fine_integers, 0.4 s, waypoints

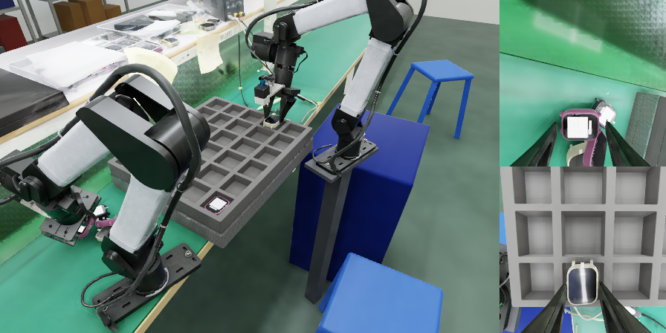R 186 -197 96, -10 34 -93, 96 26 -1, 41. L 215 359 30, 48 -14 -87, 46 -80 38, 64. Camera -402 403 581, 59 -51 -62, -65 -76 0
18566,-19706,9613,-17206,-22496,-3046,4092,21496,35936,2965,26677,8109,6290,6406

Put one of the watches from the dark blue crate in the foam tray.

18594,-19750,9613,-17194,-22507,-3050,3472,21271,35981,2751,26765,8186,6226,6342
